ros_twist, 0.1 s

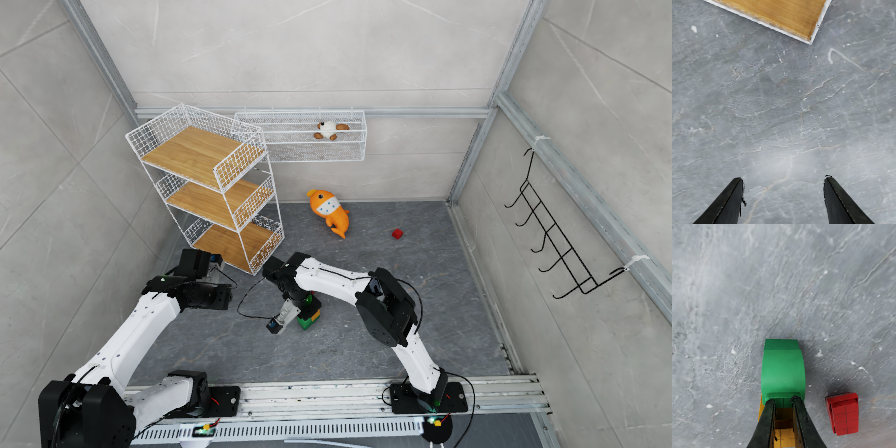R 222 34 67, -2 -2 -100, 72 69 -3, 11. L 246 281 125, 37 -4 -93, -9 -100 0, 56. Camera -135 -50 904, 65 -1 -76, -2 -100 0

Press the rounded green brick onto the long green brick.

right_twist: {linear: {x: -0.015, y: -0.008, z: 0.034}, angular: {x: 0.13, y: -0.07, z: 0.00}}
right_gripper: {position: 0.010}
left_twist: {linear: {x: 0.000, y: 0.000, z: 0.000}, angular: {x: 0.00, y: 0.00, z: 0.00}}
left_gripper: {position: 0.057}
